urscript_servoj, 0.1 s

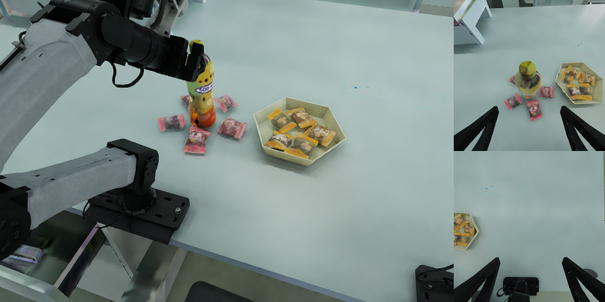R joints -12 76 97 -85 -5 -12, 271 -353 307, 45 0 -89, 2 -100 0, 94. L joints -6 32 45 -53 0 0, 207 288 220, 76 -8 -64, -11 -99 0, 94. Camera -279 25 551, 64 22 -73, 32 -95 -1
servoj([-0.2123, 1.3350, 1.6928, -1.4749, -0.0950, -0.2104]) # right
rq_move(0) # right
servoj([-0.1097, 0.5595, 0.7770, -0.9216, 0.0031, -0.0072]) # left
rq_move(3) # left

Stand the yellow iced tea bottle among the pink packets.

servoj([-0.1107, 0.5567, 0.7819, -0.9297, 0.0001, -0.0049]) # left
rq_move(1) # left
